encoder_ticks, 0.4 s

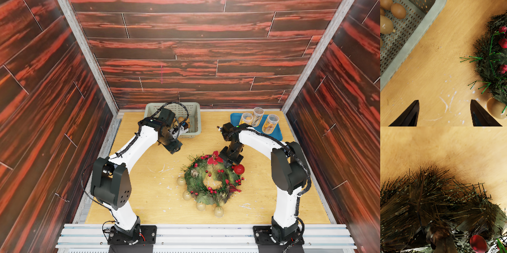R joints 25 113 85 -67 -13 63, 296 -122 67, -18 17 -97, -61 -79 -3, 0. L joints -22 99 85 -55 7 27, 364 142 161, 29 -24 -93, -76 -65 -7, 66. Camera -126 55 892, 64 1 -77, 0 -100 -1
2337,3331,3013,1289,1895,2762,0,1799,3172,3016,1421,2126,2356,66

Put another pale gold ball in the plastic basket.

2338,3363,2983,1332,1921,2760,1,1746,3076,2923,1389,2157,2417,66
